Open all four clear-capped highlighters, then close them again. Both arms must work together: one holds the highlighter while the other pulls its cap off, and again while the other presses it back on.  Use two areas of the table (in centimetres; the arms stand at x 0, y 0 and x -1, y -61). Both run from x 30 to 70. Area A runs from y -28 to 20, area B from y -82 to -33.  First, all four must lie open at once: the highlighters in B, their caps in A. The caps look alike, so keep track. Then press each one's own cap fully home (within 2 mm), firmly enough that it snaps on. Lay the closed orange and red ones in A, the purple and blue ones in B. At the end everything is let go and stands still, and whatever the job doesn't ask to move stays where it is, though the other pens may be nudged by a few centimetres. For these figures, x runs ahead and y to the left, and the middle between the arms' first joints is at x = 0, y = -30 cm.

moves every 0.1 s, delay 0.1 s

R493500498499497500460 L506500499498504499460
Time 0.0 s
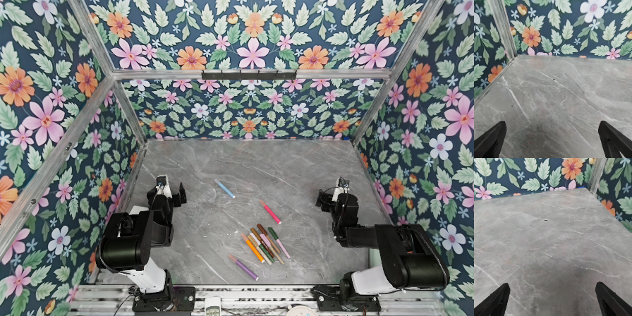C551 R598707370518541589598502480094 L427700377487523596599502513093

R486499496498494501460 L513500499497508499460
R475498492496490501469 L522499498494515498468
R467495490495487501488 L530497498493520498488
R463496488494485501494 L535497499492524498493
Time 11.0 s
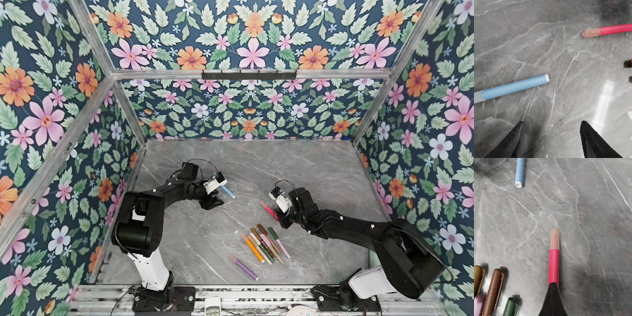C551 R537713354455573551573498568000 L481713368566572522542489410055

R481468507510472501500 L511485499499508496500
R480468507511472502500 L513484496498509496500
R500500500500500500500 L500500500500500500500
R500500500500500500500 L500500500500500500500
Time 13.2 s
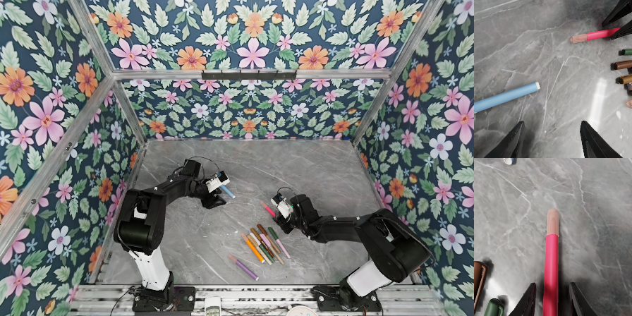C551 R540724352455574550575501566038 L484711367569570516536486408055

R491491511507502505500 L500498502
R491487511507501505500 L500498502
R492487510506501505500 L499498503
R493487509506501504500 L499498503
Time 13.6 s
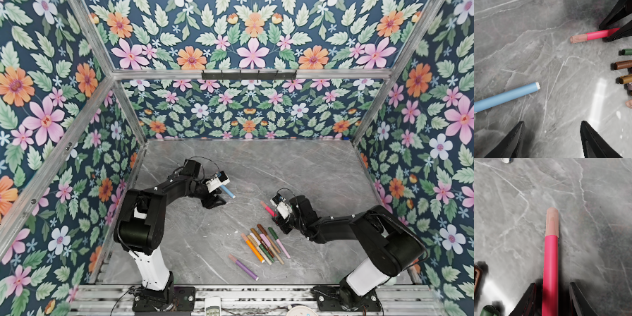C551 R539726353455573552576501565038 L484711367569570516536486408055

R493487508506501504500 L499498503
R494487508505501504500 L500498502
R494487508505501504500 L500498502
R493487508505501504500 L499498503
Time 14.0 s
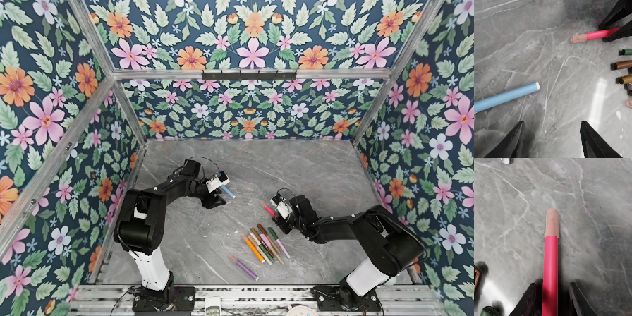C551 R539726353454572552576501565038 L484711367569570516536486408055

R493487508505501504500 L499498503
R494487508505501504500 L499498503
R494487508505501504500 L500498502
R494487508505501504500 L499498502
R494487508505501504500 L499498503
R493487508505501504500 L499498503
R494488507505501504500 L500498502
R495489506504501503500 L500498502
R495490505504501503500 L500498502
R496491505503501502500 L499498503
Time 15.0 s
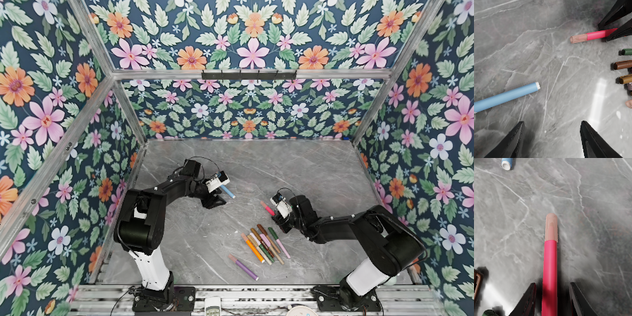C551 R539725354454571553576501565038 L484711367569570516536486408055

R496491504503501502500 L499498503
R496492504503501502500 L499498503
R496492504503500502500 L500498502
R496492504503500502500 L500498502
R496492504503500502500 L499498502
R497492505503501502500 L499498503
R497492505503501502500 L499498503
R497492505503501502500 L500498502
R497493503503500502500 L500498502
R498494502503500502500 L500498502
R498495502503500502500 L500498502
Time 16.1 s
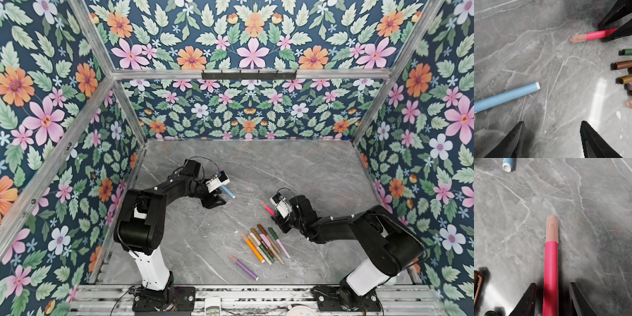C551 R538724354453570553576501565038 L484711367569570516536486408055

R498495502503500501500 L499498502
R497495503503501501500 L499498502
R497495503 L499498502
R498495502 L500498502
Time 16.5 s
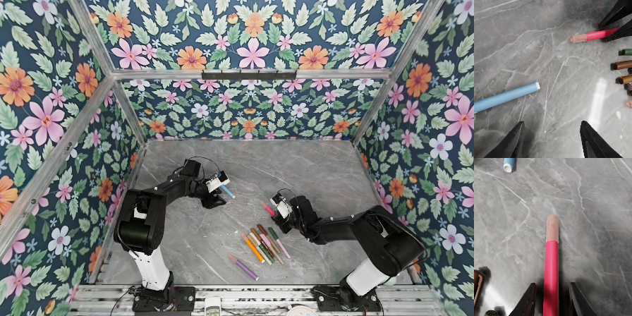C551 R538724354453570554576501565038 L484711367569570516536486408055

R498496502 L500498502
R498496502 L500498502
R498495502 L500499502
R498495502 L500499502
R498495502
R498495502
R498495502
R498496502
R498496502
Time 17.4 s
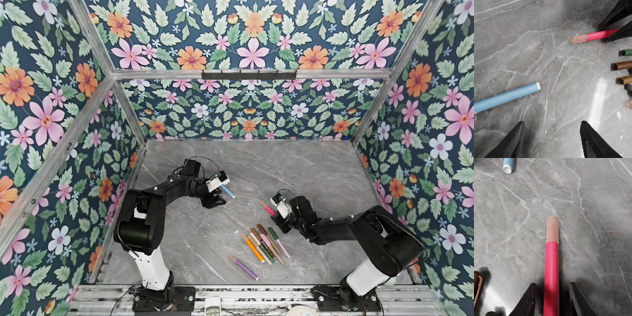C551 R538724354453570555576501564038 L484711367569570516536486408055

R499496502
R499497501
R499497501
R499497501
R499497501
R499497501
R499497501
R499497501
R499497501
R499497501
R500498501
R500498501
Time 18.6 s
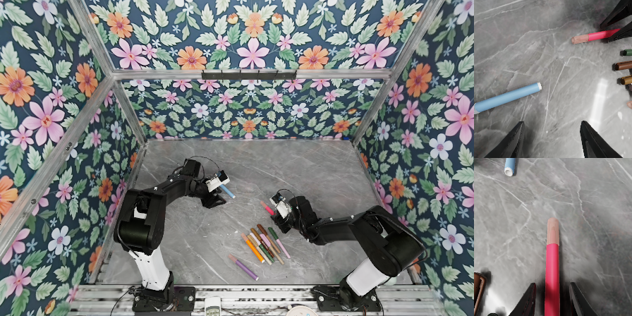C551 R538724354453569555576500564038 L484711368569570517536487408055

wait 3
R502502499499499500500
R503505497498499499500
R504505497
R504507495497499499500
R505509494496499498500
R505508495496499498500
R505508495496499498500
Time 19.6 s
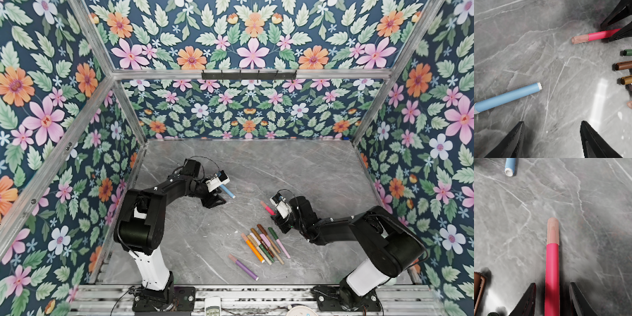C551 R538724354453569555577500564038 L484711368569570517536487408055

R504507495496499498500
R503507495497499499500
R503506496497499499500
R503506496497499499500
